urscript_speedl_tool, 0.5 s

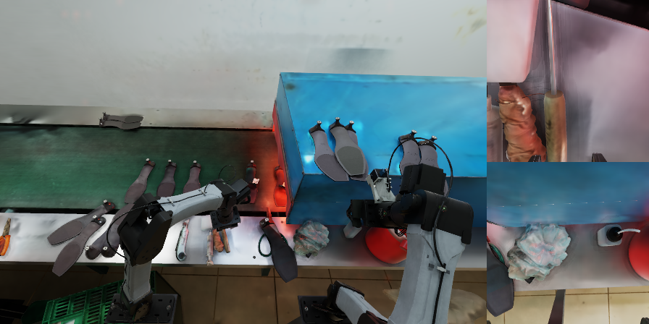R 360 542 294, 1 88 47, 100 0 -4, 92. L -48 793 365, 1 100 -1, 96 0 28, 32. Camera 856, 2 75 67, 100 -2 0

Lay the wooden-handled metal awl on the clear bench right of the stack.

speedl(in_tool([0.000, 0.000, 0.000, 0.00, 0.00, 0.00]), a=5) # right
rq_move(0) # right
speedl(in_tool([0.000, -0.002, 0.056, 0.01, 0.00, 0.00]), a=5) # left
rq_move(165) # left
